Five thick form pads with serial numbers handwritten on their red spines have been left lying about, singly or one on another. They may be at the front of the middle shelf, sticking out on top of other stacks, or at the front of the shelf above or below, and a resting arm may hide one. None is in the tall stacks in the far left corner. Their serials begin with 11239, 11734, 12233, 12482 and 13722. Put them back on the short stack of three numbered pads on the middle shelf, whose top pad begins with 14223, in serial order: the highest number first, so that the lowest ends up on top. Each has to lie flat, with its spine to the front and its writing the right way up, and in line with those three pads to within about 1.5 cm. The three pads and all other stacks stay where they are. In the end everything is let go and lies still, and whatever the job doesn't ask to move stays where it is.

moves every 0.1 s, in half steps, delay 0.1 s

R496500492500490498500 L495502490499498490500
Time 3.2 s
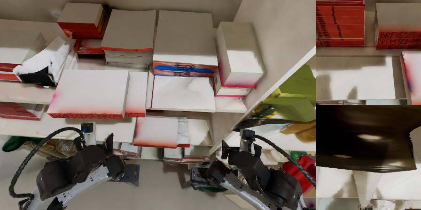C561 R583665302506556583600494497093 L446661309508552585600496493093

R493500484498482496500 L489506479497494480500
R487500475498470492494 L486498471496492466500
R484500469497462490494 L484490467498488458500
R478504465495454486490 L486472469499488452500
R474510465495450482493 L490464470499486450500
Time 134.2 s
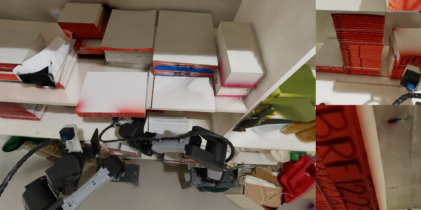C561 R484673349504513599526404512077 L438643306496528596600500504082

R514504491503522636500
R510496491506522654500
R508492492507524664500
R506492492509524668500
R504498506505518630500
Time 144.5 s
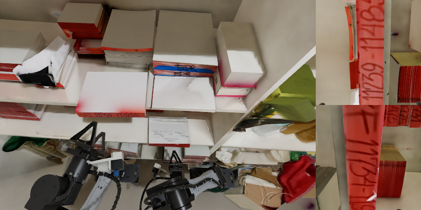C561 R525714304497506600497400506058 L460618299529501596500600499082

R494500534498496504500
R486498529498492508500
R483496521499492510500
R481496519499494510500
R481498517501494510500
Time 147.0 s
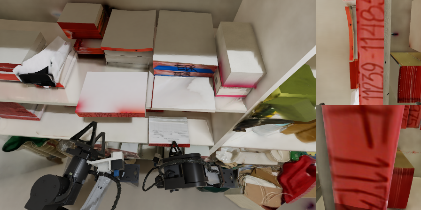C561 R526715314496508600498400508058 L460618299529501596500600499082

hold
hold
hold
hold
R502496500500500498483
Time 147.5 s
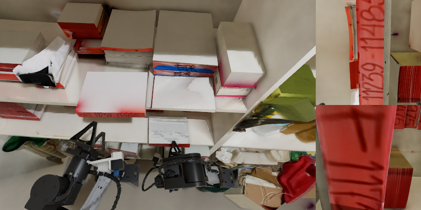C561 R525715314496508600499400508058 L460618299529501596500600499082

R502490500500500498483
R502484500500500498460
R500478500502498498460
R500476500504498498465
R500478500506498498465
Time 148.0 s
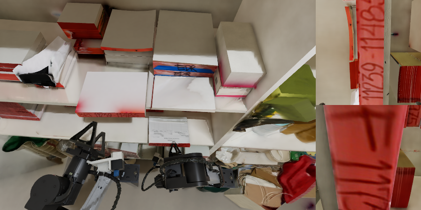C561 R526714314498510599499401510036 L460618299529501596500600499082

R502472494506496498465
R501462488504496498490
R501444482506496498490
R501426476508496498490
R499418480512494497490
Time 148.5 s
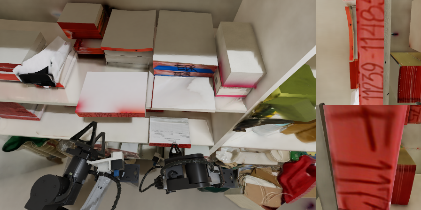C561 R526712312501515599501401515035 L460618299529501596500600499082

R497416486518490495490
R496428494519488489490
R492442498517486487490
R488456499515484485490
R488464499513484485490
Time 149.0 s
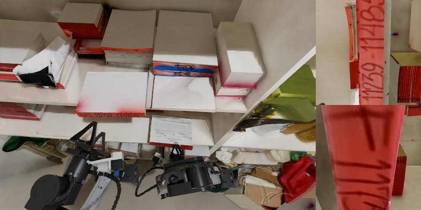C561 R527706310504513599506401513035 L460618299529501596500600499082

R486468499513482483490
R486468499513482483490
R486470501511484483490
R486474501511484483490
R486478503509486487490
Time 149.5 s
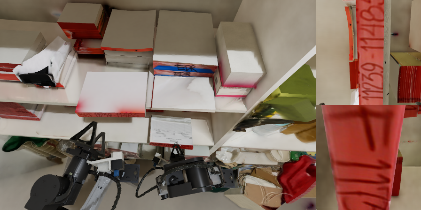C561 R527704310502510599504401510035 L460618299529501596500600499082

R490484501507490490490
R494490500504494494490
R498496500
hold
R504504500
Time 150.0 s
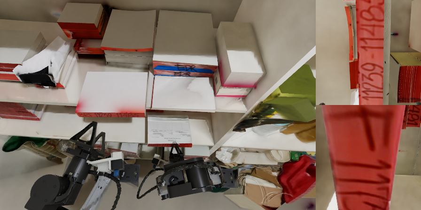C561 R525701310496506600497400506035 L460618299529501596500600499082

R504504500
R504504500
R496498498494504506490
R486494499493504510490
R472480500491502515490
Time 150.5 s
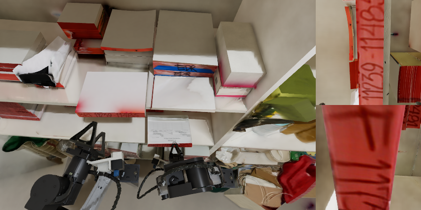C561 R525700310496507600496400507035 L460618299529501596500600499082

R460468500491500517490
R448454503493498516490
R440444505497494516490
R439434511501496516490
R437424513505496518490
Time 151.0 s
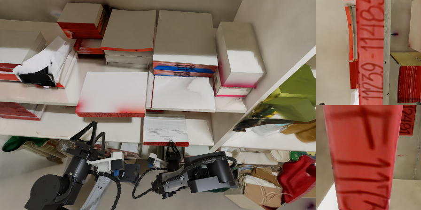C561 R519694310494512599501401512035 L460618299529501596500600499082

R433416516509494520490
R429406516513494523490
R431392518516496529490
R437382519522498531490
R441378521522500533490
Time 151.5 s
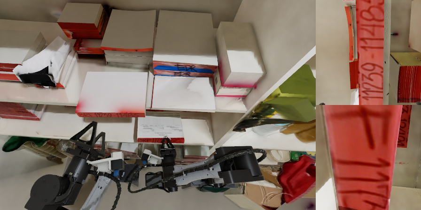C561 R512685312491520598499402520035 L460618299529501596500600499082

R441372521520502537490
R441362521520502543490
R439354521519502549490
R435340522517500555490
R449358517515502557490
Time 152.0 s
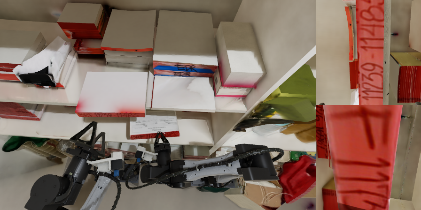C561 R506675315486516598493401515035 L460618299529501596500600499082

R447348517513500561490
R449356519513500559490
R449358523513500557490
R457374522511500555490
R461392522509502552490
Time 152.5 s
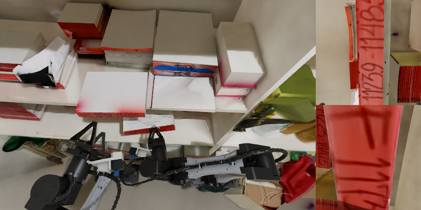C561 R500665318485510598486401508035 L460618299529501596500600499082

R465406520507502550490
R467410516505500554490
R466408510503498562490
R466404508504498568490
R466404506504498572490
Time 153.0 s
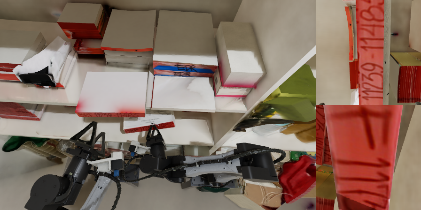C561 R500665320487509599477403506035 L460618299529501596500600499082

R466404506502498572490
R466406506502498572490
R468410506502498570490
R474420503502496566490
R480438501501496558490
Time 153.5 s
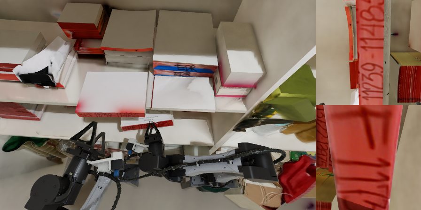C561 R498660321487508599484401505035 L460618299529501596500600499082

R484450501501496550490
R486456499502496546490
R488458499502496542490
R490464499502496536490
R492472498502496528490
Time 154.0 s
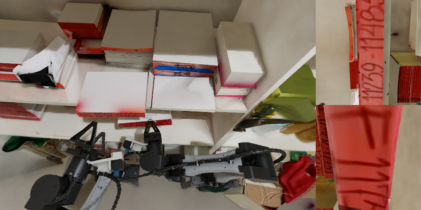C561 R496656321486505599498400505035 L460618299529501596500600499082

R494478498501498522490
R496482498501498518490
R496486498501498514490
R498488500501498510490
R498492500500498506490
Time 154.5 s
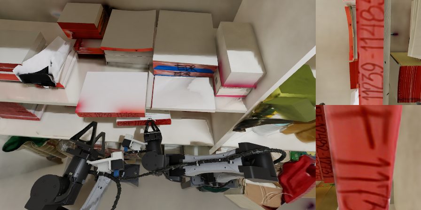C561 R496654321485504599507400505035 L460618299529501596500600499082

hold
hold
hold
hold
hold
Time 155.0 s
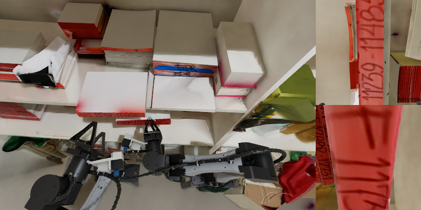C561 R496653321484503599508400505035 L460618299529501596500600499082

hold
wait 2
R495506516502502494490
R490506531501502488490
R485508559505506486490
R476512577507506484490
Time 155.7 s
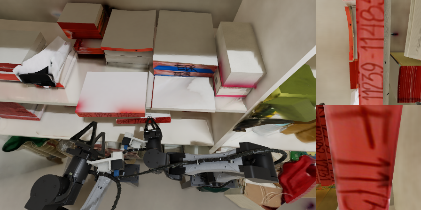C561 R496653325486503599505400504035 L460618299529501596500600499082

R471512560505504486490
R467506560508500494490
R465498564510498501490
R462494572512496507490
R466494582517496509490
